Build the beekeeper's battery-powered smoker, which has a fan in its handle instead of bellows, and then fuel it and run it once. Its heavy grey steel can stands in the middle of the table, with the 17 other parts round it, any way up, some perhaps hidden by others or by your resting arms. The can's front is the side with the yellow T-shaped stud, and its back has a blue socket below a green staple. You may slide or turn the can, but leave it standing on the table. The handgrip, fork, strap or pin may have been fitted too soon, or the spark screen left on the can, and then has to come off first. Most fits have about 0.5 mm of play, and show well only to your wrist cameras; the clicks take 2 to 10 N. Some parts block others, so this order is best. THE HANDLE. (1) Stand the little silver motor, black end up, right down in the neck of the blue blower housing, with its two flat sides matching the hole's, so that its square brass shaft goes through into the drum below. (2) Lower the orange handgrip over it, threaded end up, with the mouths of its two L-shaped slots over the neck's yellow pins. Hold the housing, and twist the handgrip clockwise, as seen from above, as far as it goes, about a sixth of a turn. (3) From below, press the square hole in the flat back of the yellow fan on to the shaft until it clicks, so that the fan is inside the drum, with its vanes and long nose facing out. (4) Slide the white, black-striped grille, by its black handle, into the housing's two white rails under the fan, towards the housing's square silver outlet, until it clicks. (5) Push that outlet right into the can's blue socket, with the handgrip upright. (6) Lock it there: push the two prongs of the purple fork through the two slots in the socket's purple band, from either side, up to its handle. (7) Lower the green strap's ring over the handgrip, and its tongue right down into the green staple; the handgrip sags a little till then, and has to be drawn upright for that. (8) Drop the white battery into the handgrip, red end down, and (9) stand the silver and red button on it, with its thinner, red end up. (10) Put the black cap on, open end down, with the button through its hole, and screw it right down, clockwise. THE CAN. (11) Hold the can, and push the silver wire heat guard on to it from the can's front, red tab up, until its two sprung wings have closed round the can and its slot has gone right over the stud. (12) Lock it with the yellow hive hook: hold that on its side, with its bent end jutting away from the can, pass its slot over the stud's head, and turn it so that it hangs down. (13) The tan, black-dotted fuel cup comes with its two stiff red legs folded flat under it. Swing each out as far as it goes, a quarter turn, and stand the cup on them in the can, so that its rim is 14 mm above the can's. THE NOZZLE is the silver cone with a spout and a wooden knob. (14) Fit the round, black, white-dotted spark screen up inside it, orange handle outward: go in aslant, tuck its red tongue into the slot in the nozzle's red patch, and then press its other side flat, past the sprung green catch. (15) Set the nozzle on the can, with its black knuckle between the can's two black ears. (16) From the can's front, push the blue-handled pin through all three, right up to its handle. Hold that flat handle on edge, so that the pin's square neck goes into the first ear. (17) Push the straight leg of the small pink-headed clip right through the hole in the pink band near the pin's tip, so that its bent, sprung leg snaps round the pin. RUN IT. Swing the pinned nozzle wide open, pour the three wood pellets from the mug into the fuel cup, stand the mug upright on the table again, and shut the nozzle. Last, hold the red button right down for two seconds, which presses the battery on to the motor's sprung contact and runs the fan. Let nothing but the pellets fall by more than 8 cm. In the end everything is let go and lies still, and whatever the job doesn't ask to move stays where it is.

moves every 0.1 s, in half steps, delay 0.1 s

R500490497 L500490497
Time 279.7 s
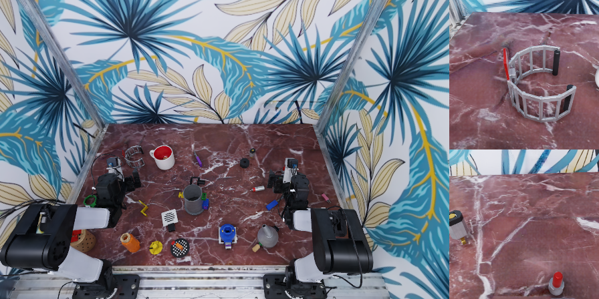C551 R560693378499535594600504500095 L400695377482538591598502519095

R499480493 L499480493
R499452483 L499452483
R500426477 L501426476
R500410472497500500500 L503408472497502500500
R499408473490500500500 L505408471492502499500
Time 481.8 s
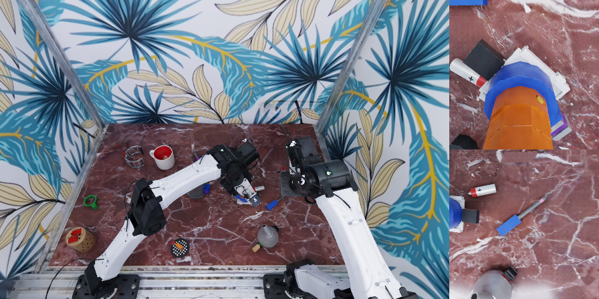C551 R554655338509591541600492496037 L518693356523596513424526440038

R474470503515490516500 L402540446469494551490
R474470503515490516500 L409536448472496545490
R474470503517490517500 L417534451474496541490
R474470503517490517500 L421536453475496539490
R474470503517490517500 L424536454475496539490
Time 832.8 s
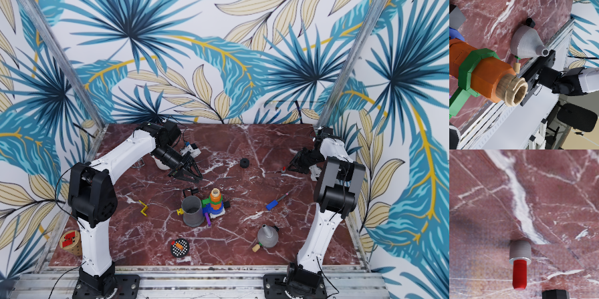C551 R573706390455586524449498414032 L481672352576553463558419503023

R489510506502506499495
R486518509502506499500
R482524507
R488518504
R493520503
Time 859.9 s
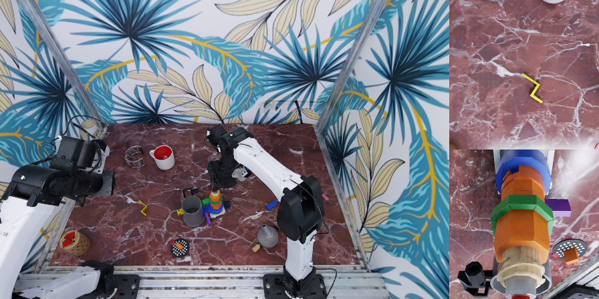C551 R492679347466593484538498407010 L416650337501588548600498501023

R500500500499504498491
R501500502499510498491
R503500503500506500491
R504500502502500499491
R504500499502492499491
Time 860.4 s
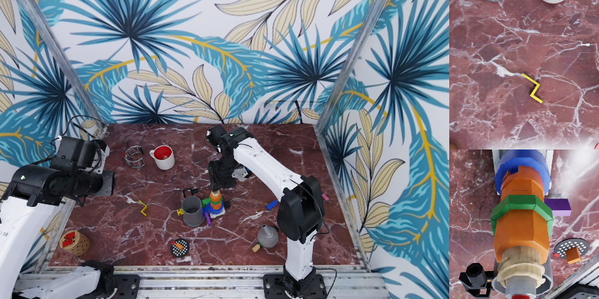C551 R492679347466593484535497407010 L416650337501588548600498501023

R505500496502486499491
R505500496502488499491
R503500495500492500491
R502500493499500498491
R501500494499506498491
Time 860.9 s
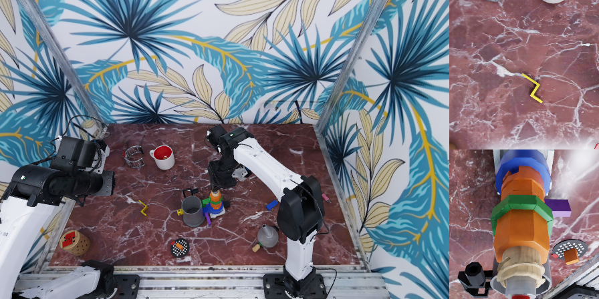C551 R492679347466593484538498407010 L416650337501588548600498501023

R499500493499508498491
R499500496499508498491
R499500498499500498491
R499500498500492500491
R497500500502488499491
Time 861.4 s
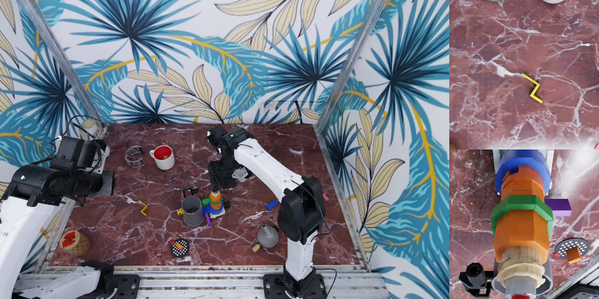C551 R492679346466593485535498406010 L416650337501588548600498501023

R498500501502484499491
R500500500499492498491
R502500499499500498491
hold
hold
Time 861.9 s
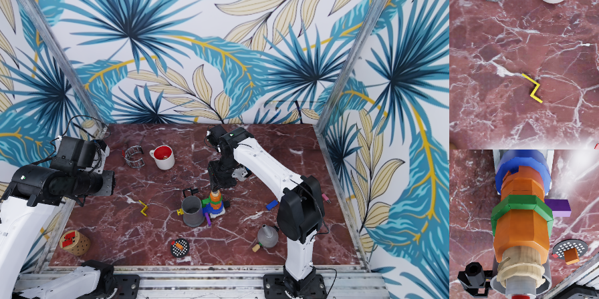C551 R492679347466593484537498407010 L416650337501588548600498501023

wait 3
R500502500
R501502502500504500491
R501502504500508500491
R503502503500504500491
R504502502502500499491
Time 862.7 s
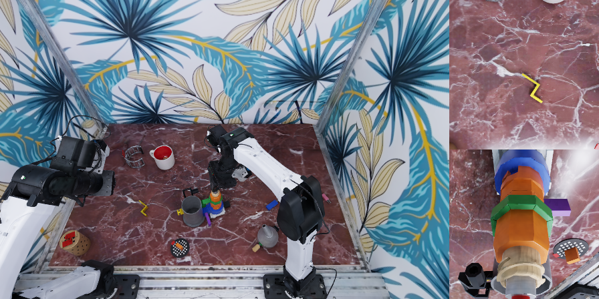C551 R492679347466593484536497407010 L416650337501588548600498501023

R503502500502492499491
R504502499502486499491
R505500496502488499491
R503500495500492500491
R502500493499500498491
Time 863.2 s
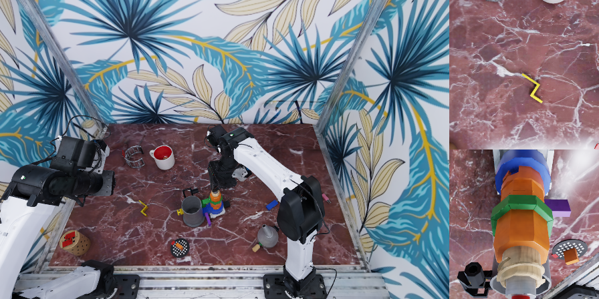C551 R492679346466593484538498407010 L416650337501588548600498501023

R501502494499508498491
R499500496499508498491
R500502497499508498491
R499502498499500498491
R497500500502492499491
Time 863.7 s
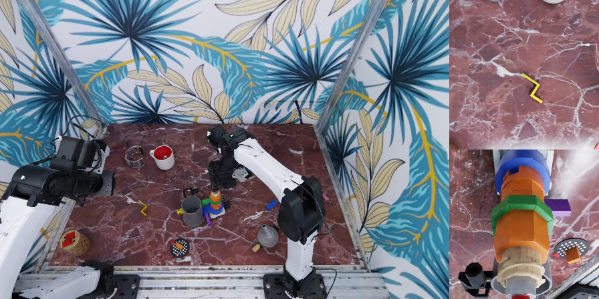C551 R492679346466593485535498406010 L416650337501588548600498501023

R497500500502488499491
R498500501502486499491
R500500503502492499491
R503500500500498500491
hold
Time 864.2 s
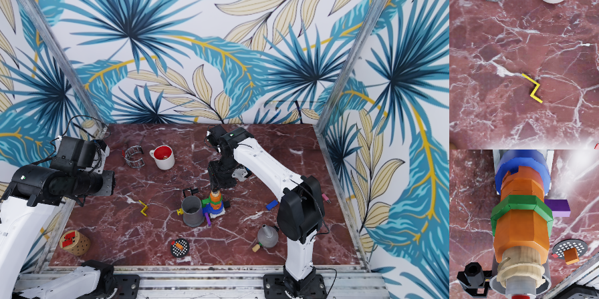C551 R492679346466593484537498407010 L416650337501588548600498501023

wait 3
R500502500
R497504500
R498504501500504500491
R498504504500510500491
R501504504500506500491
R503504503500500500491
R504504502500494500491
R504504499500488500491
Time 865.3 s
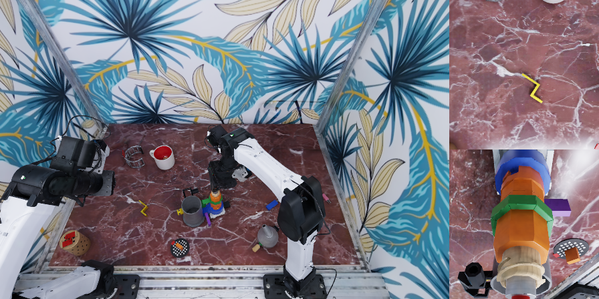C551 R492679346466593485536498407010 L416650337501588548600498501023

R503502497500490500491
R503504495499492498491
R502504496499502498491
R501502494499510498491
R498502494499510498491
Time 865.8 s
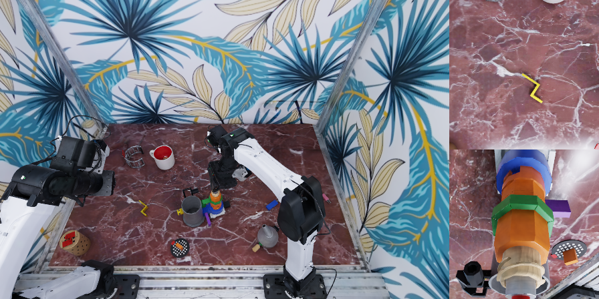C551 R492679346466593485538499408010 L416650337501588548600498501023

R497504497497510497491
R497504500497502497491
R496502501499494498491
R497502503499490498491
R497502505499486498491
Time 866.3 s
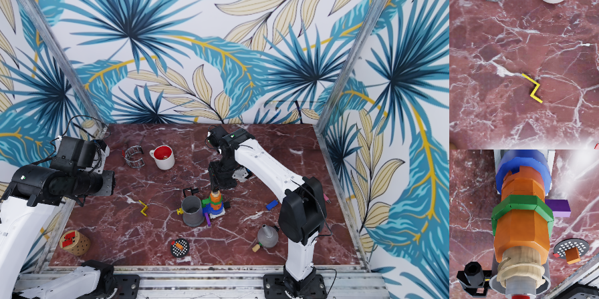C551 R493679346465593485536498407010 L416650337501588548600498501023

R500502503499494498491
R501502502499502498491
hold
hold
hold
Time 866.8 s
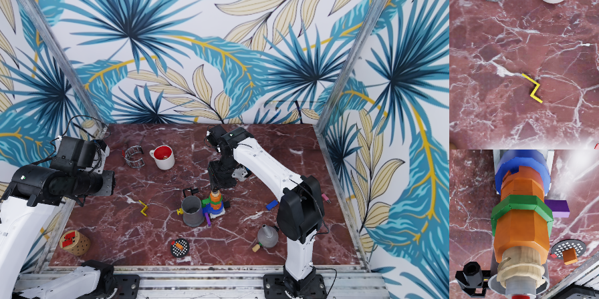C551 R492679346466593484538498408010 L416650337501588548600498501023

hold
hold
hold
hold
R498500501
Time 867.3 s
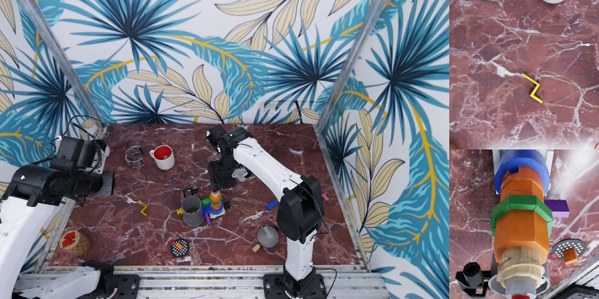C551 R492679346466593484537497407010 L416650337501588548600498501023

R498500504502504499491
R501500507502510499491
R502500506502506499491
R505500506503500500491
R504500505503492500491
R504500502503486500491
R503500497503488500491
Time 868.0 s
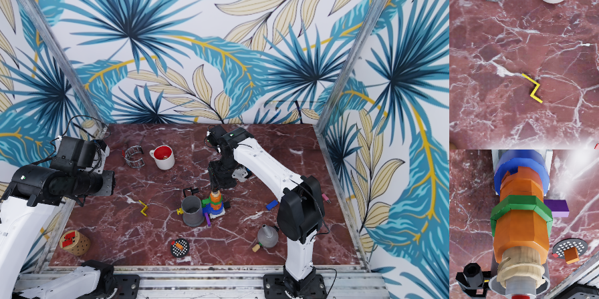C551 R492679346466593484535497407010 L416650337501588548600498501023

R503500497503490500491
R502500496500500500491
R501500494500508500491
R496500495500508500491
R496500498499508498491
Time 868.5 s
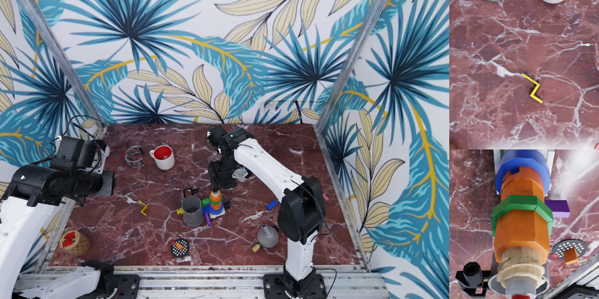C551 R493679346466593485536498407010 L416650337501588548600498501023

R496500501499500498491
R496500501502490499491
R495500504502486499491
R497500505502484499491
R498500504502492499491
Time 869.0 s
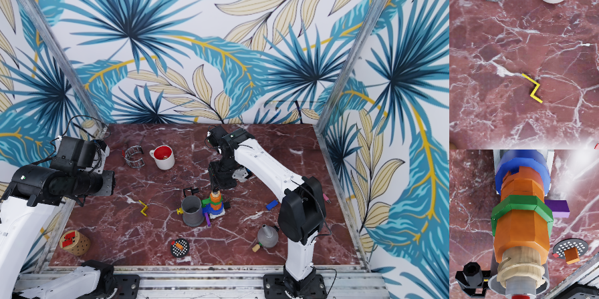C551 R493679346466593484536498407010 L416650337501588548600498501023

R501500502500500500491
hold
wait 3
R500500500500500500515
R500500500500500500515
R500500500500500500512
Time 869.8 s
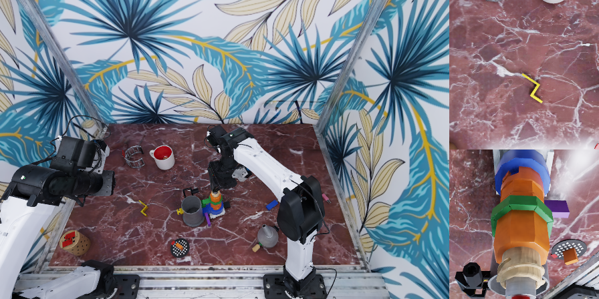C551 R493679346467593484537497407017 L416650337501588548600498501023

R495492504
R493488503
R493488503
R493490503
R493490503
R493488503
R493490503
R493488503
R493490503
R493488503
R493488503
R493490503
R493490503
R493488503
R491488502
R491488502
R499470506
R506450508
R510432510
R516422510
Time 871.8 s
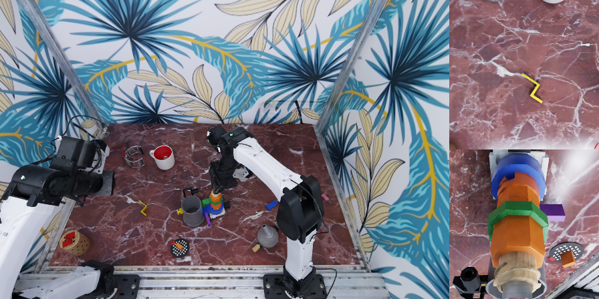C551 R494678346468593484537496407023 L416650337501588548600498501023

R514442501
R511466494
R505484491
R501486494
R497486500501496504500
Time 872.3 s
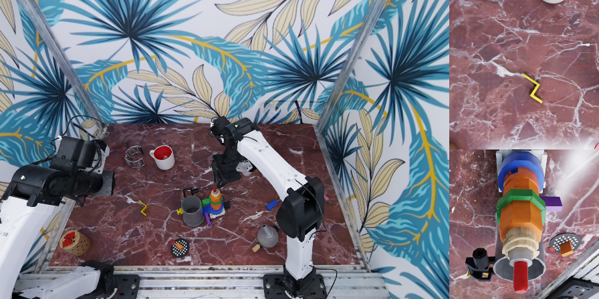C551 R496671347468593484536496407023 L416650337501588548600498501023

R496484501502496506500
R497484503502496506500
R497484503502498506500
R496484501502498506500
R496484501502498506500
R496484501502498506500
R496484501502498506500
R497484503502498506500
R496484501505490503505
R497484500511484501505
R499486496522468495500
R501488494531454490500
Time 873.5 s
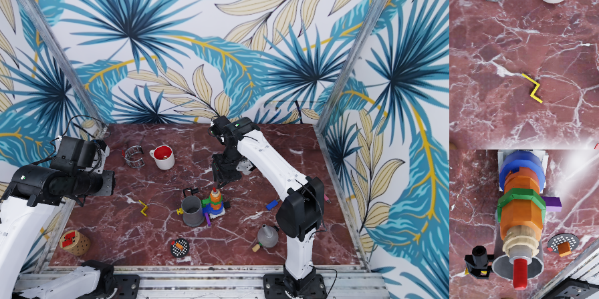C551 R496670348469594485540498408027 L416650337501588548600498501023

R500484490540438486500
R501480489549426484500
R507476489555422482500
R509472492559420483500
R509472498559418483500
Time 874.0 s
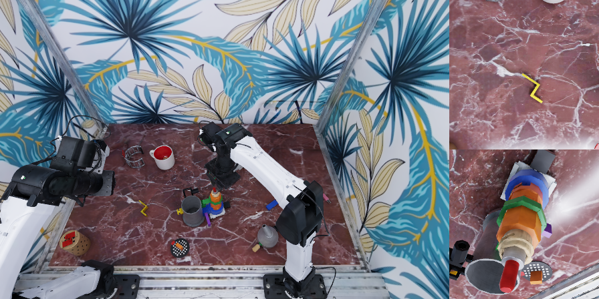C551 R496671344483598495572509431027 L416650337501588548600498501023

R505472503560418482500
R503474507560418482500
R499474508560420482500
R497472513558424486500
R496468514557428487500
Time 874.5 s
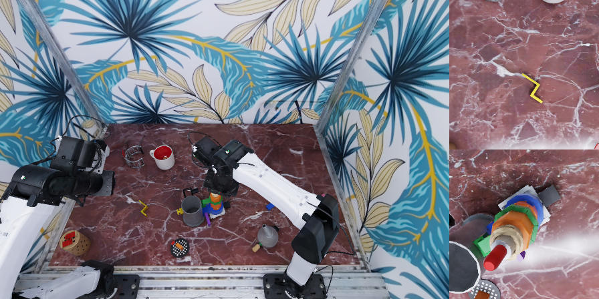C551 R498670341492598517597511479027 L416650337501588548600498501023

R494468515552436491500
R490468516548442492500
R487468516542450494500
R484472515537456495500
R484478515531466500500
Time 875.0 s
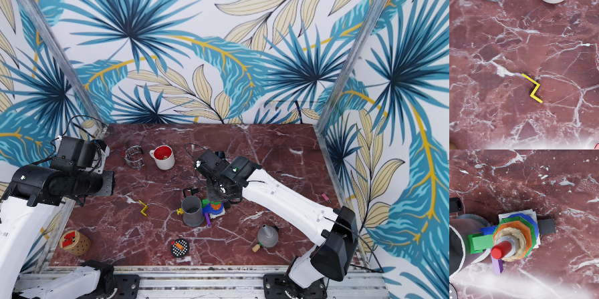C551 R499670340490593535598503518027 L416650337501588548600498501023

R485482517527474501500
R484484518521484504500
R482486519518490506500
R484486518515494509500
R484488515512496508500
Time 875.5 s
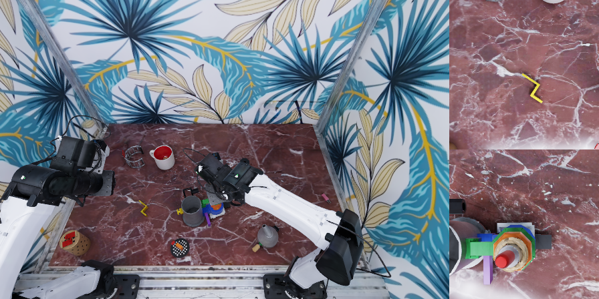C551 R498671342489590541595498530027 L416650337501588548600498501023

R487484513510498510500
R489482512510498510500
R489482509509498508500
R491482508509498508500
R489480509509498508500
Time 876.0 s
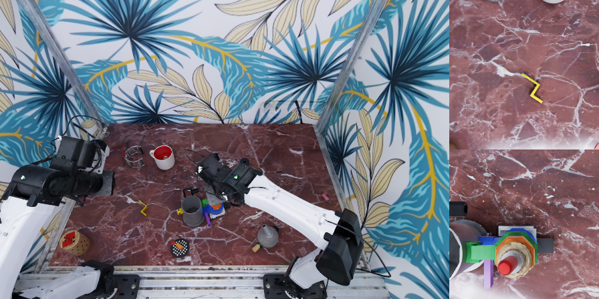C551 R497672342488590542595498531028 L416650337501588548600498501023

R491480508509498508500
R491480508509498508500
R491480508509500508500
R491480508509500508500
R491480508508500507500
R492480509508500507500
R492480509508500507500
R492480509508500507500
R491480508509500508500
R491480508509500508500
R493480508508500507500
R493482508508500507500
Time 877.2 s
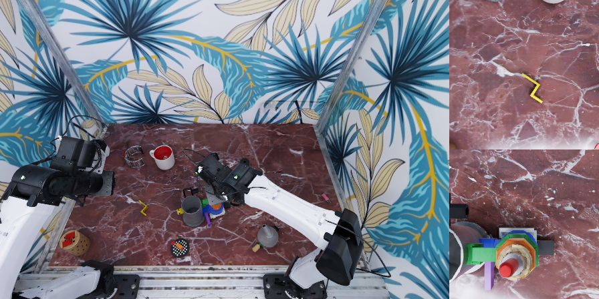C551 R497672343487589543595498531028 L416650337501588548600498501023

R495482507508500507500
R494482505508500507500
R494482505506500508500
R494482505506500508500
R494482505506500508500
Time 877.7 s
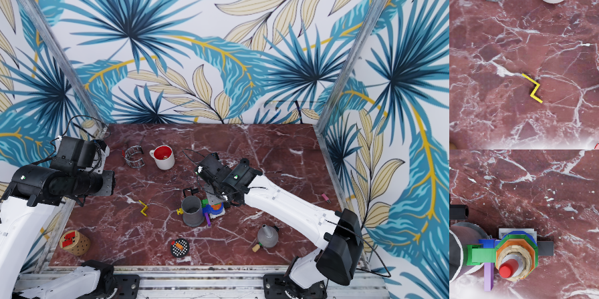C551 R497672343487589543595498531028 L416650337501588548600498501023

R494482505506500508500
R494482505506500508500
R494484505505500506500
R495486504505500506500
R495486504504500505500
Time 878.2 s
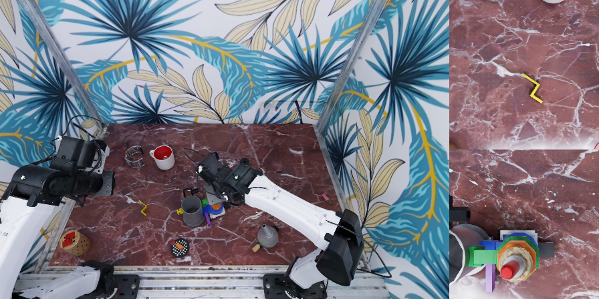C551 R497671343487589544595499531028 L416650337501588548600498501023

R495486504504500505500
R495486504504500505500
R494486502504500505500
R494486502504498505500
R495486504504500505500
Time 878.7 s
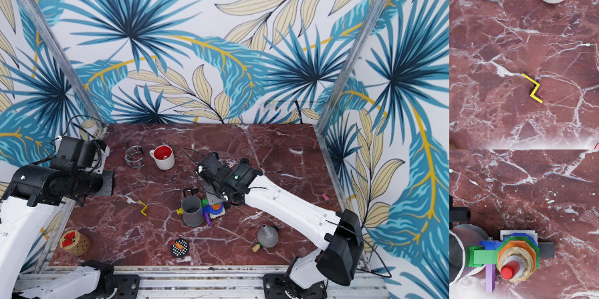C551 R497671343487589544595499531028 L416650337501588548600498501023

R495486504504500505500
R495486504504500505500
R495486504504500505500
R495486504504500505500
R495486504504500505500
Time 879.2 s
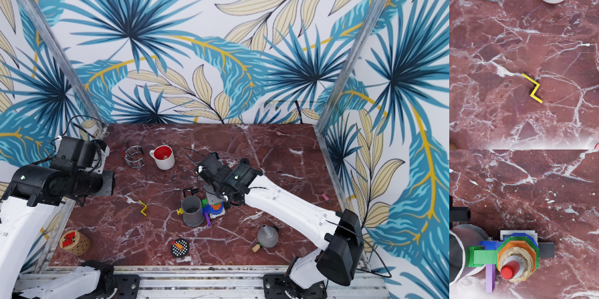C551 R497671343487589544595499531028 L416650337501588548600498501023

R495486504504500505500
R495486504504500505500
R497488503504500505500
R497490503
R497494503
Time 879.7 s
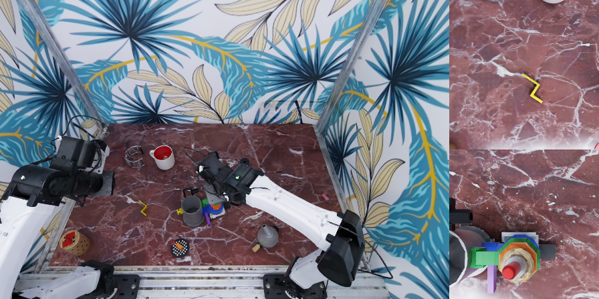C551 R497670343485588545595500531028 L416650337501588548600498501023

hold
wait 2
R494506505
R491514508501498502500
R489520512
R490530513
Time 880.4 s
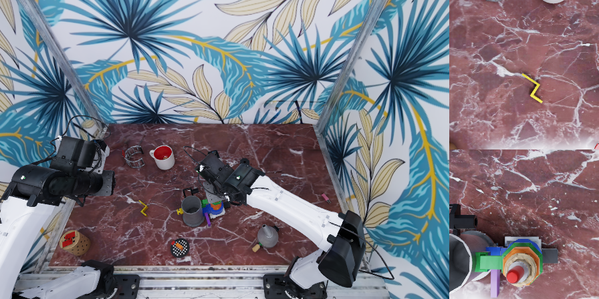C551 R495669344483587546595502532028 L416650337501588548600498501023

R495534507
R499542506495498494500
R499546506495500494500
R501548507494500492500
R501550507494500492500
